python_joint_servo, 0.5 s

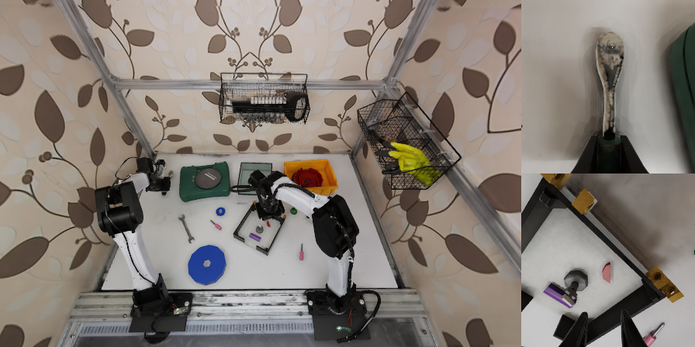R joints 38 112 90 -67 0 23, 293 -75 84, 0 1 -100, 25 -97 -1, 32. L joints 15 126 87 -22 9 15, 507 424 21, 50 -2 -87, -2 -100 1, 21. Camera -121 -35 885, 63 -1 -78, -1 -100 0
right.servo_j([0.656, 1.960, 1.563, -1.167, -0.003, 0.409])
right.gripper.move(0.032)
left.servo_j([0.270, 2.202, 1.525, -0.384, 0.153, 0.267])
left.gripper.move(0.021)

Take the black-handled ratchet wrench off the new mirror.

right.servo_j([0.652, 2.015, 1.400, -0.939, 0.000, 0.414])
left.servo_j([0.270, 2.195, 1.522, -0.388, 0.150, 0.267])
left.gripper.move(0.040)
